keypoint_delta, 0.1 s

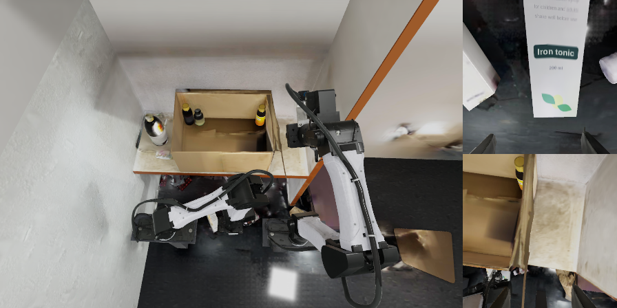R 190 627 393, -7 84 55, 99 0 12, 47. L -16 1191 223, -3 100 -3, 100 3 0, 67. Camera 1269, -1 89 46, 100 1 0

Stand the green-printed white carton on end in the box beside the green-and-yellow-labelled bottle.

R500500500495500500504500501 L506508499507499511498501500
